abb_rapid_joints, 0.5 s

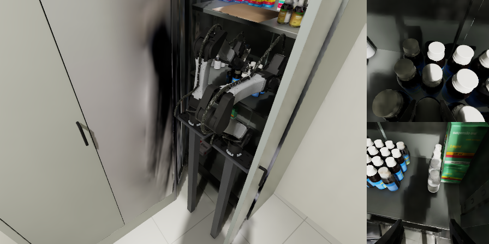R joints 0 42 40 -29 -9 -5, 277 -101 197, 84 15 -52, 17 -98 0, 56. L joints 11 95 53 12 0 0, 467 212 112, 85 16 -51, 18 -98 0, 29. Camera -564 -450 696, 48 58 -66, 77 -64 0
T_ROB_R: MoveAbsJ [-0.1,42.4,39.6,-28.9,-8.7,-5.4], vmax, fine, tool0;
T_ROB_R: g_MoveTo 55.7;
T_ROB_L: MoveAbsJ [10.5,95.5,52.7,12.4,-0.1,0.0], vmax, fine, tool0;
T_ROB_L: g_MoveTo 29.3;

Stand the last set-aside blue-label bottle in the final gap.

T_ROB_R: g_MoveTo 56.4;
T_ROB_L: MoveAbsJ [10.5,92.7,56.0,5.7,-0.1,0.0], vmax, fine, tool0;
T_ROB_L: g_MoveTo 43.2;
